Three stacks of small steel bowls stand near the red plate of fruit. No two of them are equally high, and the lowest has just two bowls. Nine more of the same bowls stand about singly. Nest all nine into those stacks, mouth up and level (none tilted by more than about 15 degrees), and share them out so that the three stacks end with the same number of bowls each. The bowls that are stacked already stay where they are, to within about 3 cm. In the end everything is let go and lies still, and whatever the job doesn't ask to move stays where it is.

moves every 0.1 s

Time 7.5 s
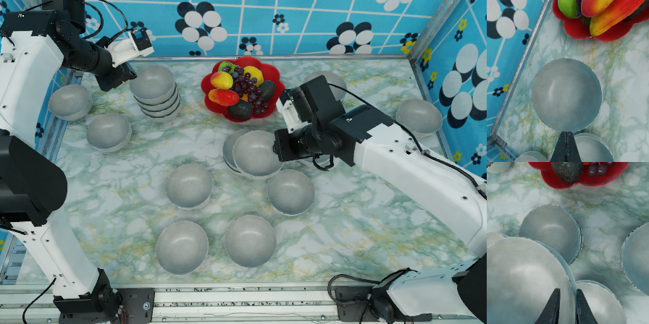C564 R521647332463586535592529528015 L439632372530585544543528414000

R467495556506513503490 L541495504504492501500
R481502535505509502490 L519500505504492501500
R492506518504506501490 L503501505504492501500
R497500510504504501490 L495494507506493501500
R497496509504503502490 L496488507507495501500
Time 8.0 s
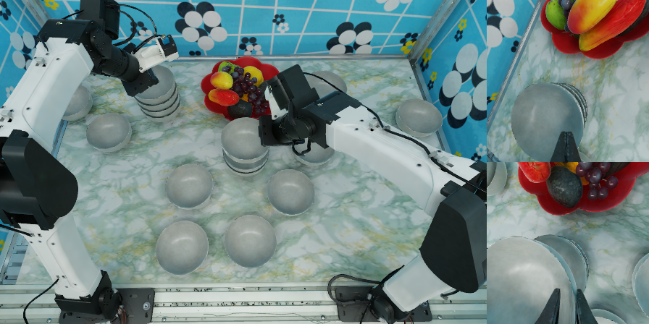C564 R515651341465586537593529521015 L448637372529586542546526415000

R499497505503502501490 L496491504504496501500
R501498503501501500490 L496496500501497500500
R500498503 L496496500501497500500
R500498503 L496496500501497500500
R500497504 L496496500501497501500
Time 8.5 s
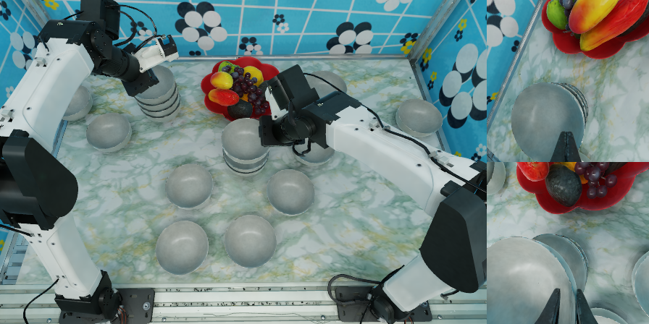C564 R515651340466587536594529520015 L448637372529586543546527415000

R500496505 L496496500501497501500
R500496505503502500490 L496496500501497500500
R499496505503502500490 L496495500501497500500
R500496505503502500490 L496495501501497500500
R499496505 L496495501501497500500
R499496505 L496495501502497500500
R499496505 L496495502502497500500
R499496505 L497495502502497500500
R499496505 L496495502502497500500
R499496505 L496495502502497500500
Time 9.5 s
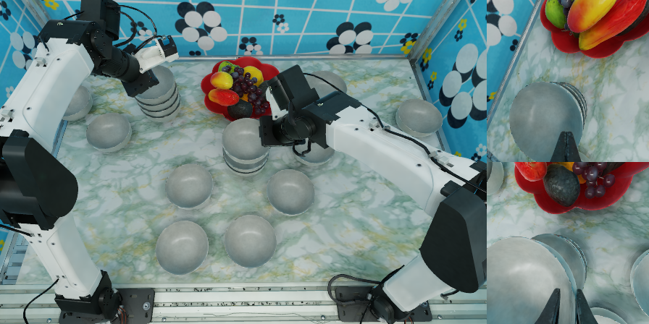C564 R516651340466587537594528520015 L448637372529586542546526415000

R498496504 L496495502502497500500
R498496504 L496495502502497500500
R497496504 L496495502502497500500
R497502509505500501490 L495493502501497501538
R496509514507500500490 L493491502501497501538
